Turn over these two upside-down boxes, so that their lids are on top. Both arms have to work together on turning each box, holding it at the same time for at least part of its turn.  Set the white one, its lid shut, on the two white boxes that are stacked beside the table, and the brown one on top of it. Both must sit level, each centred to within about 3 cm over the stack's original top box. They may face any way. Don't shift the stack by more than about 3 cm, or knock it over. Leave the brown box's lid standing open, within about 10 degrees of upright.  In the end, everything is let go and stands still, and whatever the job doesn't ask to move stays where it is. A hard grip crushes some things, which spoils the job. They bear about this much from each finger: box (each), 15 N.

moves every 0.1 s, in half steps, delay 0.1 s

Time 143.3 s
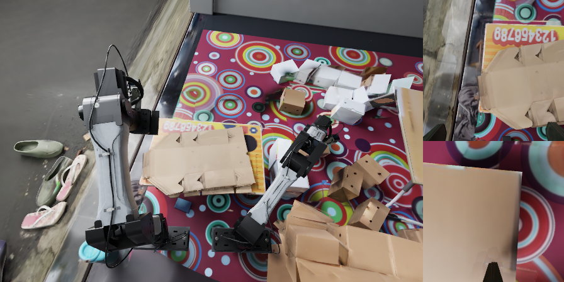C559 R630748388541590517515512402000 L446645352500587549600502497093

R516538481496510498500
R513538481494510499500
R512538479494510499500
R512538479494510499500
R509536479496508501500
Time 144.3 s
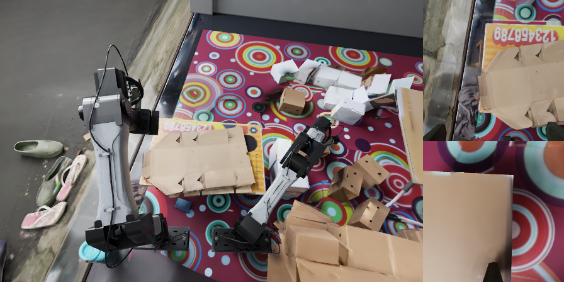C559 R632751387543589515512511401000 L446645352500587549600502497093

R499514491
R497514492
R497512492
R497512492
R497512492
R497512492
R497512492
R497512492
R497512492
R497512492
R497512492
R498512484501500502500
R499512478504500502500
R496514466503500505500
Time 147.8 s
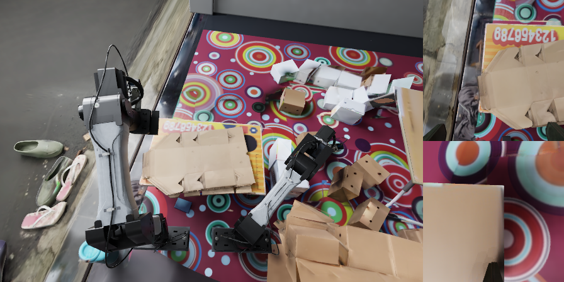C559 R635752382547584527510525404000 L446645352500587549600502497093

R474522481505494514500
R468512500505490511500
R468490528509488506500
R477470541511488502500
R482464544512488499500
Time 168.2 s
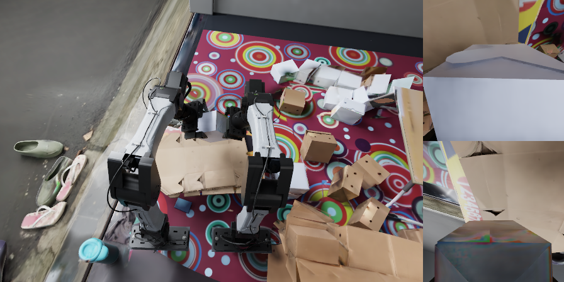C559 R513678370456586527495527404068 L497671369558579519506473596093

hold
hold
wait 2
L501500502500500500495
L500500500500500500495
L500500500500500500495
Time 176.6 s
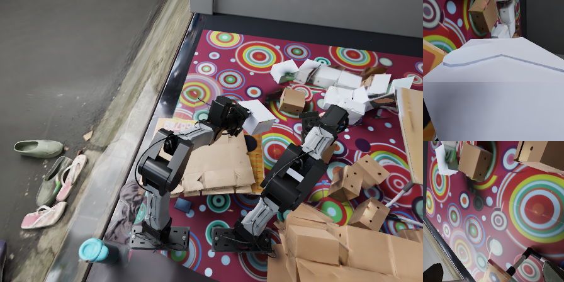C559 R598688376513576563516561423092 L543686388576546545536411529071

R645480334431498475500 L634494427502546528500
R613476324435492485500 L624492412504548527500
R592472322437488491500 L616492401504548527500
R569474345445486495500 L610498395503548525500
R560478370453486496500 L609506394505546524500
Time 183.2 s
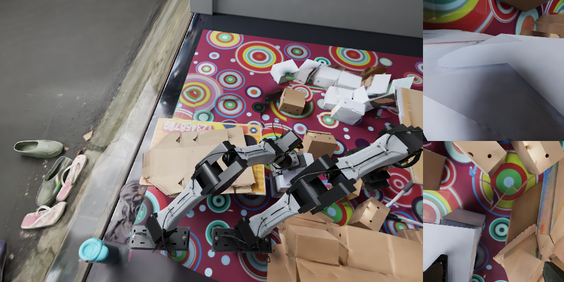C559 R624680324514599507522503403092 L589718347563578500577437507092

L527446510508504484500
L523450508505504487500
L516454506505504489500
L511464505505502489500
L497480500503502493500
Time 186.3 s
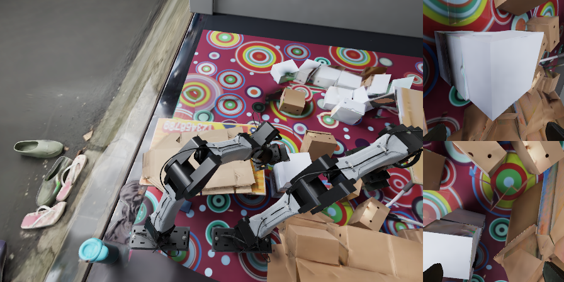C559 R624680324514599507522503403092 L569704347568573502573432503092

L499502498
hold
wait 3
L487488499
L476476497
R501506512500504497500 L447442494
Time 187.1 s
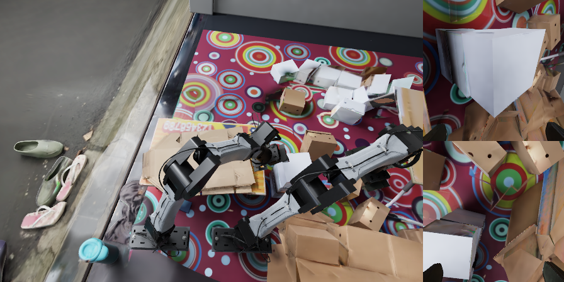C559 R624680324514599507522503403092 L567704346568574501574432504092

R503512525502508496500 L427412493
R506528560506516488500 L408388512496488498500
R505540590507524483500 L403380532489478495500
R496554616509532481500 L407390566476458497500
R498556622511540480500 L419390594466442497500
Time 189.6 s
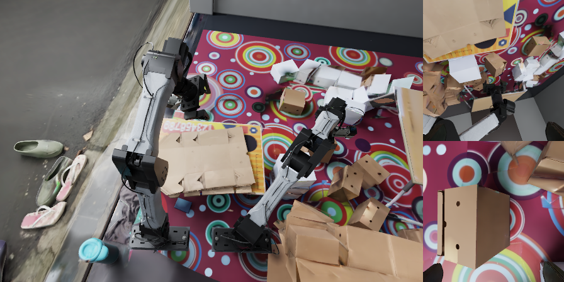C559 R631719382544590507488514402092 L498645371557580518504475597092

L501494502
hold
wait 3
R500508500
R501516502500500503500
R503538505499500506500
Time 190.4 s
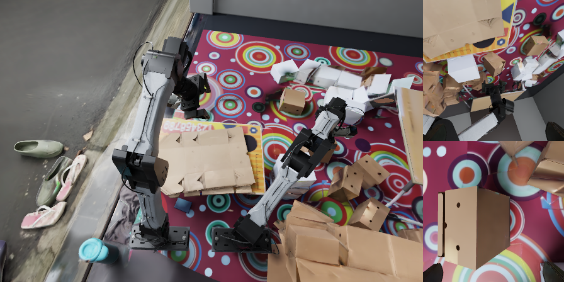C559 R631719382544589507487514402092 L498644371557580519503474597092

R503556508500500507500
R501568504500500510500
R502570503501502512500
R504552502504500509500
R502536499506500508500
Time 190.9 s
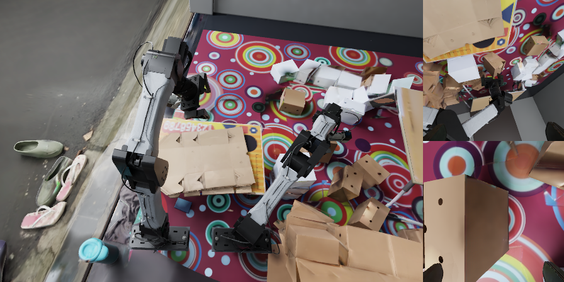C559 R631731382540591504487510401092 L498644371557580519503474597092

R501524494506500505500
R497528482505500507500
R493532466501500512500
R496520459501500512500
R493500451496500508500
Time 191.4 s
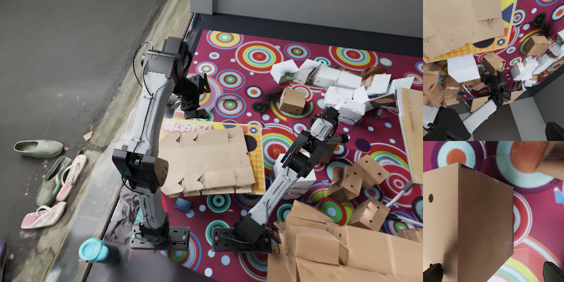C559 R631735383540591507487514402092 L498644371557580519503474597092

R490486451492500503500
R495476472487500489500
R504466495484500474500
R515466511484502467500
R517468524485500464500
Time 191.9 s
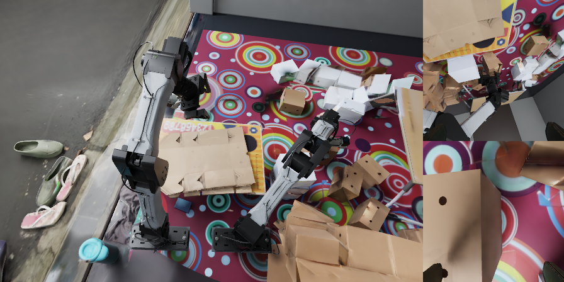C559 R631734378544590501485508401092 L498644371557580519503474597092

R520474525489500471500
R520488511489502478500
R516498498494502487500
R511500495494502492500
R506496498
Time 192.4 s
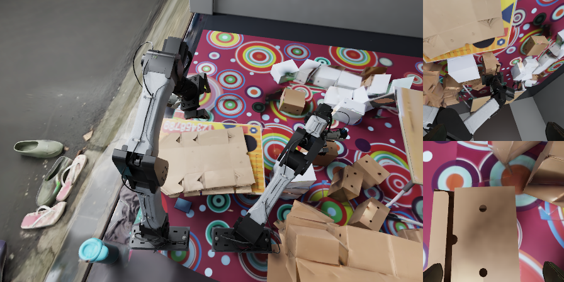C559 R633731382556583496486504401092 L498644371557580519503474597092

R506498501
R504498502
hold
hold
hold
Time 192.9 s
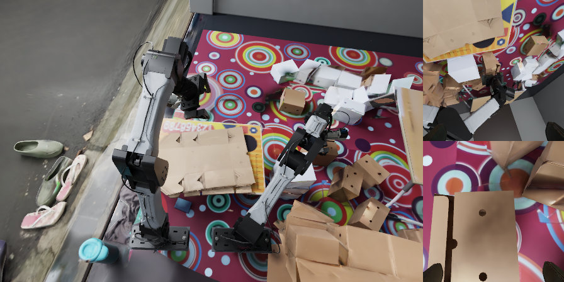C559 R634731382557582495485504401092 L498644371557580519503474597092

hold
R503504500
R506506498
R513514498500498503500
R520520498
R522522497
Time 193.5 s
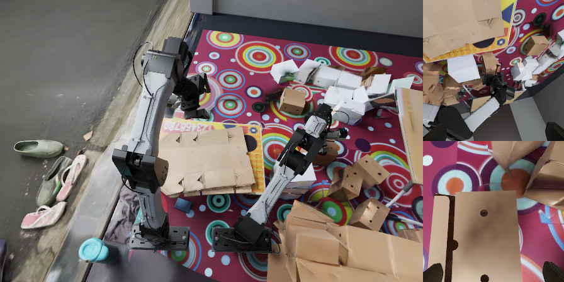C559 R634732383558581495486504401092 L498644371557580519503474597092

R520522493499496506500
R517516490
R518510487
R515506487
R512504489
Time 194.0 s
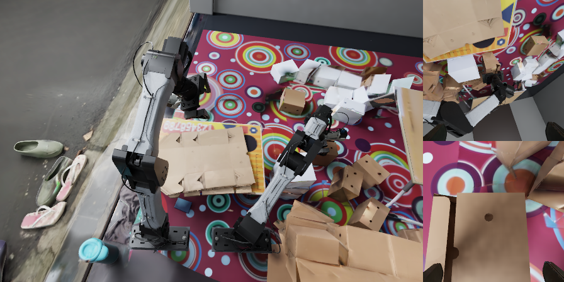C559 R636735384558581495488503401092 L498644371557580519503474597092

R510506490
R509506491
R507506490
R506506488
R507506490
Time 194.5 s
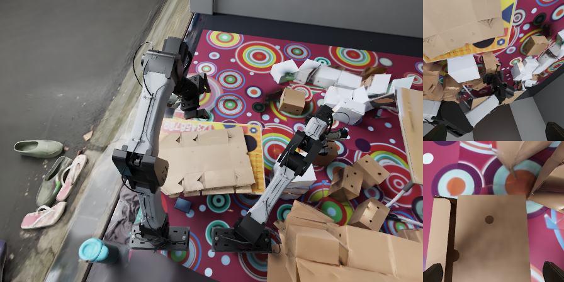C559 R637735384558582496488503401092 L498644371557580519503474597092

R504504492
hold
R496502501
R496502501
hold
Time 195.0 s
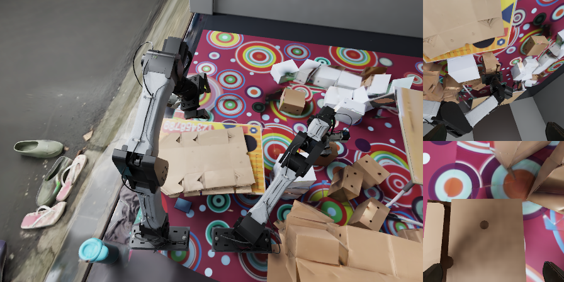C559 R638735382556583496488504401092 L498644371557580519503474597092

R498502497
R498502497
R501508494
R505512494
R507518493
R510522493
R510524493
R511520495
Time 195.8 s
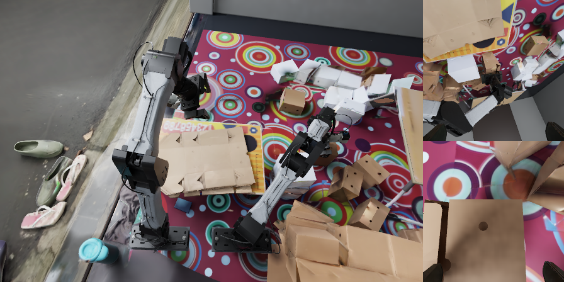C559 R638737382556583496488503401092 L498644371557580519503474597092

R512508499
R512498504
R512492506505502497500
R512492506504502495500
R511494505
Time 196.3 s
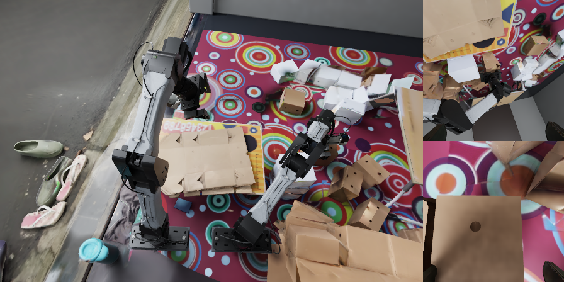C559 R638739381555583495488502401092 L498644371557580519503474597092

R510494503
R510494503
R508494501
R507496500
hold
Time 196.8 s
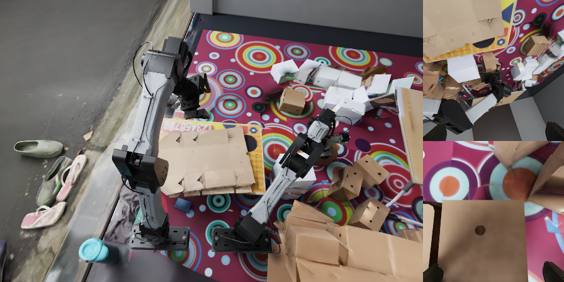C559 R639739382556583496488503401092 L498644371557580519503474597092

hold
hold
hold
hold
hold
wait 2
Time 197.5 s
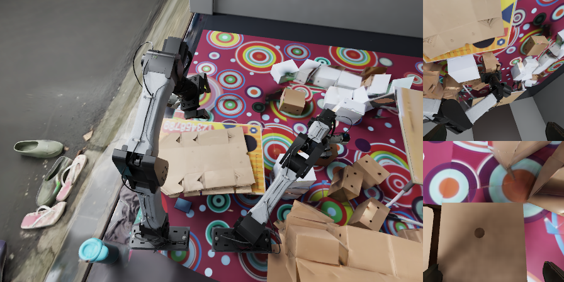C559 R639739382556582495488503401092 L498644371557580519503474597092

R500502500
R503506500
R507514500
R512522499
R514526495
R515526494
R514522495
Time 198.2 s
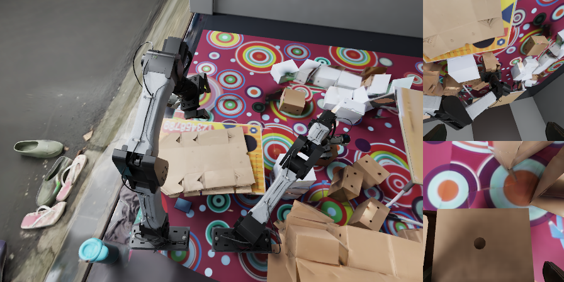C559 R642742382557582496487504401092 L498644371557580519503474597092

R512520499
R504514499
R500512497498496504500
R498508497496496505500
R496504498498496504500
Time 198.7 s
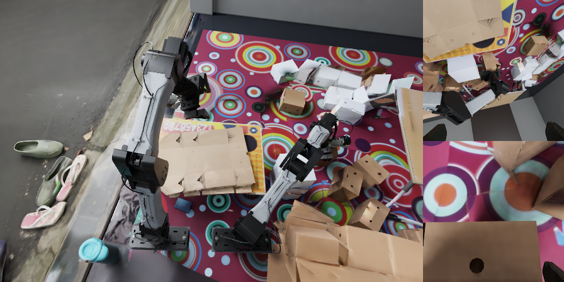C559 R645745382558582496486505401092 L498644371557580519503474597092

R494506499498496504500
R493506497498496504500
R493506497498496504500
R493506497498498504500
R493506497
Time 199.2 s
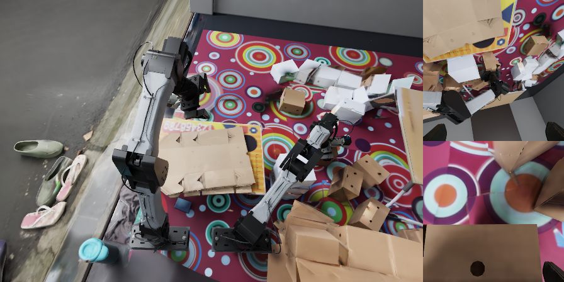C559 R645745382558582496487504401092 L498644371557580519503474597092

R494504499
R494504499
R496504498
R495504496
R496502498
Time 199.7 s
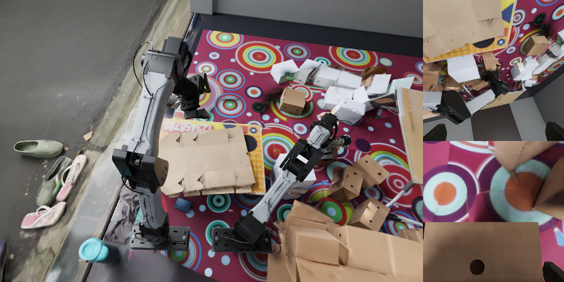C559 R644745382557582496487504401092 L498644371557580519503474597092

hold
R502492503
R502492503
R502492503502500499495
R502492503502500499495
R502492503502500499495
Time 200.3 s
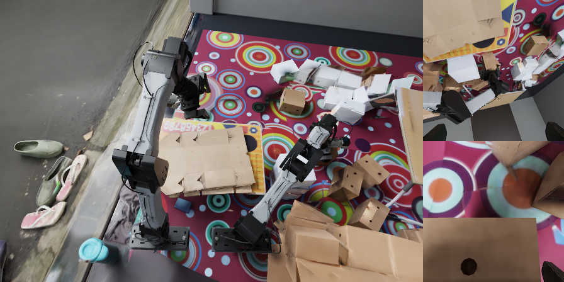C559 R644747381556583495487502401089 L498644371557580519503474597092

R503492505502500499495
R503492505502500499495
R503492505502500499495
R505490507503500498495
R503494505502500499495
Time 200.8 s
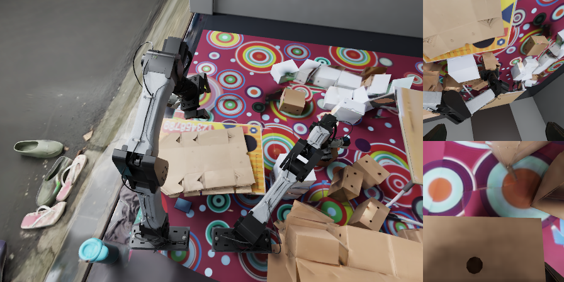C559 R644746381556583495488502401080 L498644371557580519503474597092

R502496503502500499495
R502496503502500499495
R500502500500500500495
R500502500500500500495
R500502500500500500495
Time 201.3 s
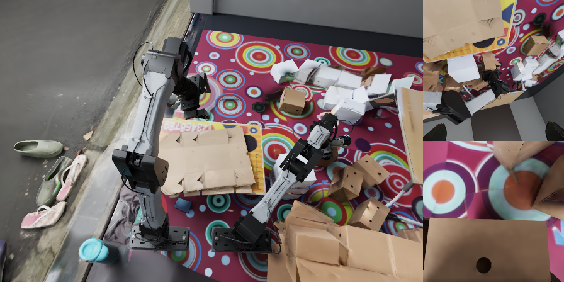C559 R644745381556583495488503401071 L498644371557580519503474597092

R500502500500500500495
R500502500500500500495
R500502500500500500495
R500502500500500500495
R500502500500500500508
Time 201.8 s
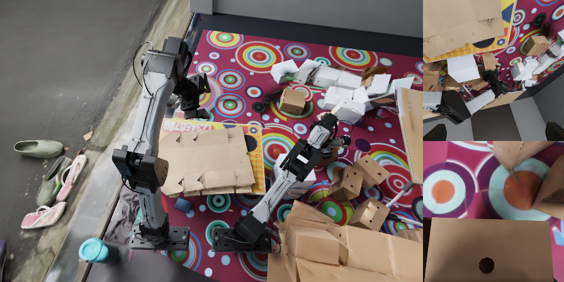C559 R644745381556583495488503401068 L498644371557580519503474597092

hold
hold
hold
R498502497500500503500 L500502500500500500495
R493502493499500506500 L500500500500500500495
R486502483499500513500 L500502500500500500495
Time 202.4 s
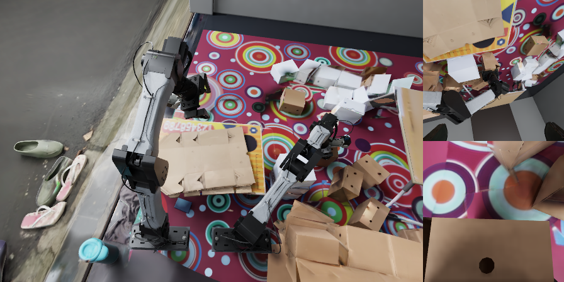C559 R644745381556583495488503401068 L498644371557580519503474597089

R477504475498500518500 L500500500500500500495
R465500461497500527500 L500502500500500500495
R459496453496500532500 L499502498500500500495
R467464460499500526500 L499502498500500500495
R478432469503500515500 L500502497498500501495
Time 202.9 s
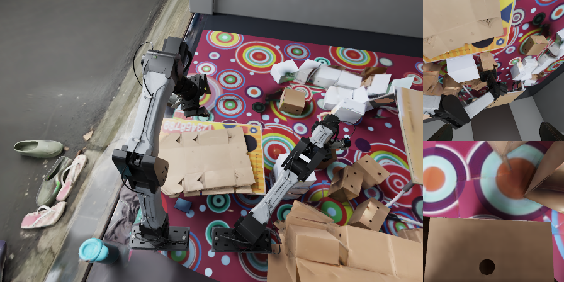C559 R640745377547588495488500401068 L498644372558579520503473596080

R487382485507500503500 L500502497498500501495
R493336500511500492500 L499502498498500501495
R495300511517500483500 L499502498498500501495
R491288509518500480500 L499502498498500501495
R477298495517500478500 L499502498498500501495
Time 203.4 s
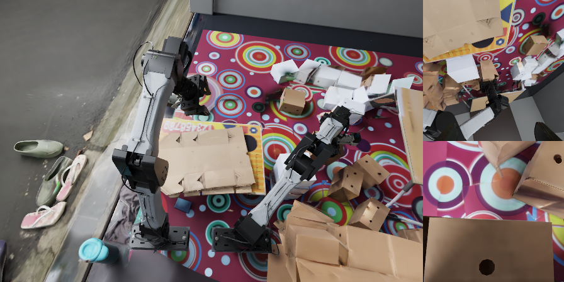C559 R639722375547588499488505401068 L498644372558579520503474596071

R466310480517502476500 L499502498500500500495
R454318466518502470500 L500500500500500500495
R447318459520502466500 L499500498500500500495
R428330460520500473500 L500500500500500500495
R416344464521498478500 L500500500500500500495
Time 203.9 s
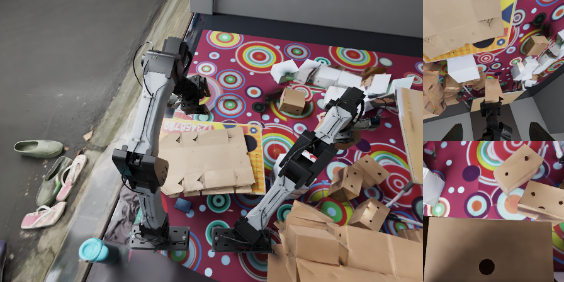C559 R633685370561578512490523403068 L498645372557580519503474597062

R382416503521488502500 L500500500500500500495
R350480538517480524500 L500500500500500500495
R326532562517472544500 L500500500500500500495
R316554572518470553500 L500500500500500500495
R310542556518472556500 L500500500500500500495
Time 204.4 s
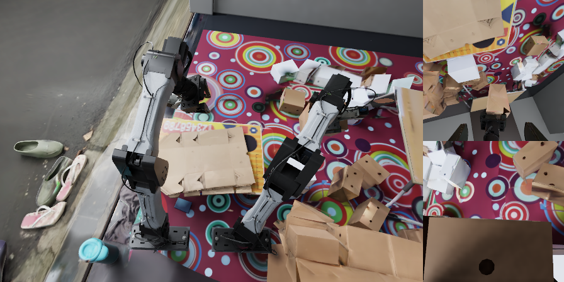C559 R609673375554579528499534406068 L498645372557580519503474597052

R304524541516474557500 L500500500500500500495
R298510523514476558500 L500500500500500500495
R297506511511478561500 L500500500500500500495
R295508501506480564500 L500500500500500500495
R294510496505480565500 L500500500500500500495
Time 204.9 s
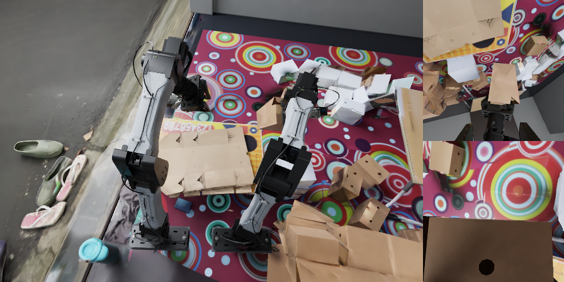C559 R573679383518590540502540408068 L498645372557580519503474597043

R293506475497482568500 L500500500500500500495
R294498452490482569500 L500500500500500500495
R305490439486484566500 L500500500500500500495
R313484437483486563500 L500500500500500500495
R340486440483488556500 L500500500500500500495
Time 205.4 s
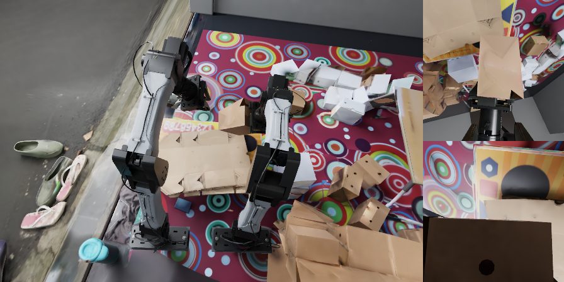C559 R536680378478591535499536407068 L498645372557580519503474597034

R361488446484490550500 L500500500500500500495
R400490456488494538500 L500500500500500500495
R423492461489496530500 L500500500500500500495
R451492469492498520500 L500500500500500500495
R467494474495498513500 L500500500500500500495
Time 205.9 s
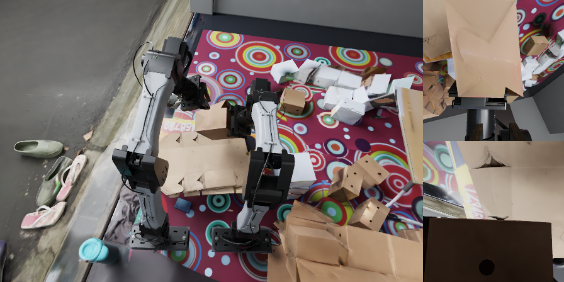C559 R516679373456585528496529404068 L498645372557580519503474597025

R477494477496498508500 L500500500500500500495
R479496478496498508500 L500500500500500500495
R481496479496498505500 L500500500500500500495
R482496478496498505500 L500500500500500500495
R484496482496498505500 L500500500500500500495
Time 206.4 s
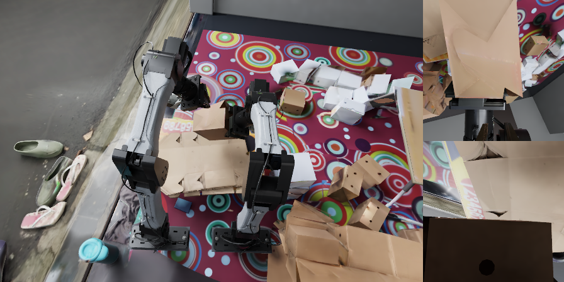C559 R514679372453584527495528404068 L498645372557580519503474597016

R492498489 L500500500500500500495
R495500493 L500500500500500500495
R498502497 L500500500500500500495
L500500500500500500495
hold
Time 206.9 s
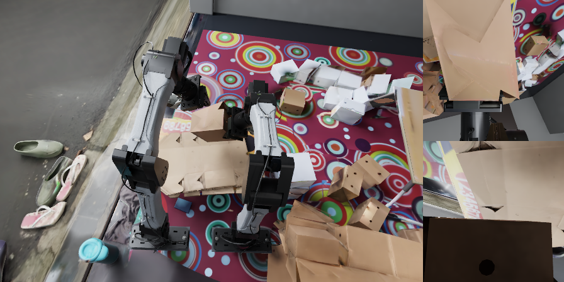C559 R513678370451583526495527404068 L498645372557580519503474597001

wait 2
L506502501
L512504504500502503500
L528508512500502510500
L545512519500504514500
L553518523500504517500
L548522523500502517500
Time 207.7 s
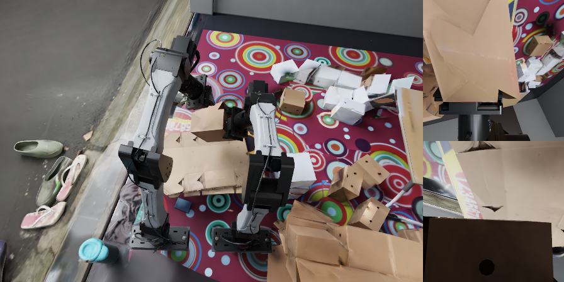C559 R513678370451583525495527404068 L504646373555582517507475597000

L532522521502498513500
L523520518503496508500
L513512515503496505500
L509514509
L506512505
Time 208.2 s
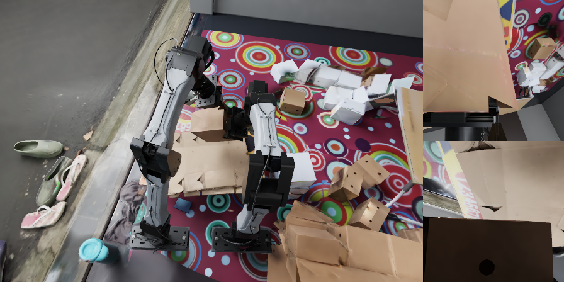C559 R513678370451583525495527404068 L509649376552584516510475596000

L506512505
L505512504
L505512504
L504508502
L502504503
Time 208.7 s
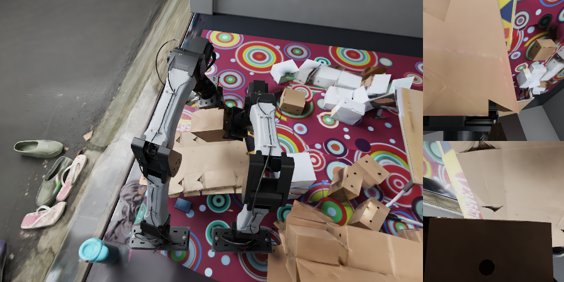C559 R513678370451583525495527404068 L510650376551585516510476597000

L501504502
hold
hold
hold
hold
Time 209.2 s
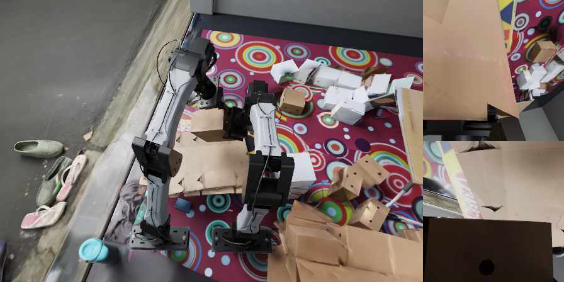C559 R513678370451583525495526404068 L510651376550585516509476597000

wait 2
L500496500
L500496500
L500494500
L503498500
L503500500
L507510503
L508518501498502501500
L510520500
L511520505500502503500
R501500494 L509524509
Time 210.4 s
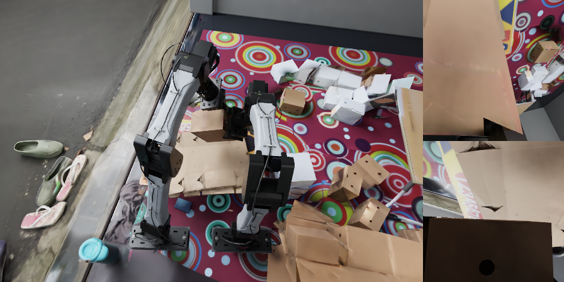C559 R513678370451583525495526404068 L512655378550585515511477597000

R499500488 L508526514
R498500477 L502532520
R500498468 L499538523
R499494464 L487536526
R499494464 L475534527
